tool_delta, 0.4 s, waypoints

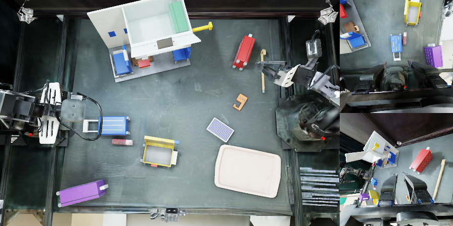R 273 704 273, -71 41 57, 66 67 34, 13. L -277 662 99, 30 95 0, 0 0 -100, 62. Camera 867, -1 99 17, 100 1 0

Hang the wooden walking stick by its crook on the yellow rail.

R455584500456458519507 L500500500499500499500
